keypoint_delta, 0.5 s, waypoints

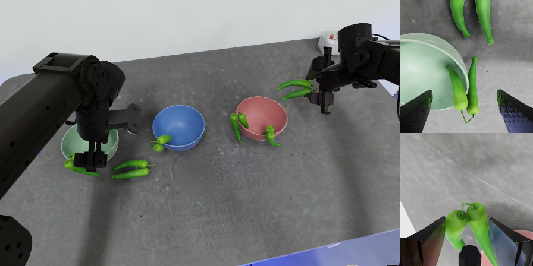R 308 479 505, -15 83 54, -9 53 -84, 44. L -250 479 294, -32 95 3, 13 7 -99, 67. Camera 607, 0 81 58, 100 0 0

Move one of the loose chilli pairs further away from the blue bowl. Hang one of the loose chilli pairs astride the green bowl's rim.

R499476476446473495475435584 L528560505595510505617510516
